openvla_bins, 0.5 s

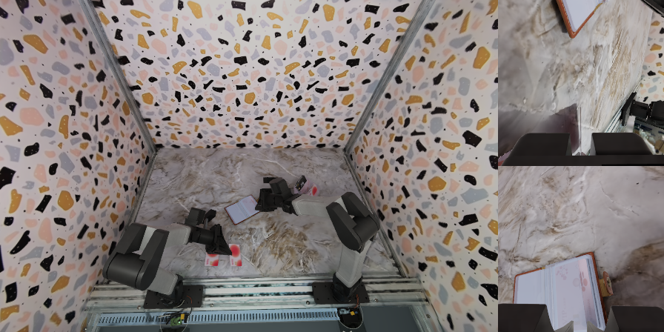R 44 201 962, -58 9 81, 81 6 58, 15. L -79 350 819, 81 37 45, 58 -55 -60, 0. Camera 883, 3 -66 -75

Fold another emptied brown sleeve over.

119 124 116 120 117 137 54 128 128 128 129 128 128 0
